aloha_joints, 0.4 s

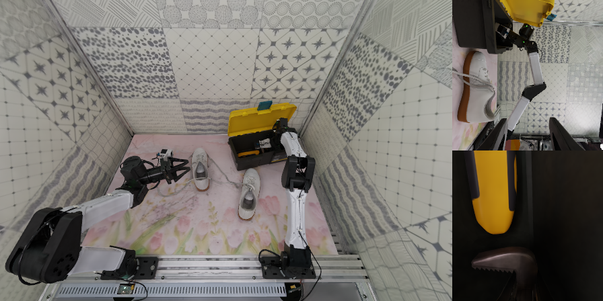R joints -5 151 139 -52 -14 -105, 607 -321 41, 43 21 -88, 87 16 46, 18. L joints -11 83 36 44 59 -88, 328 101 241, 35 -94 -2, 4 -1 100, 47. Camera -43 -61 800, 63 -1 -78, 0 -100 1
[-0.184, 1.449, 0.623, 0.760, 1.028, -1.529, 0.52, -0.092, 2.641, 2.427, -0.914, -0.252, -1.830, 0.20]

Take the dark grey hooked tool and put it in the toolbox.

[-0.184, 1.449, 0.623, 0.760, 1.028, -1.529, 0.53, -0.107, 2.672, 2.445, -0.944, -0.298, -1.837, 0.00]
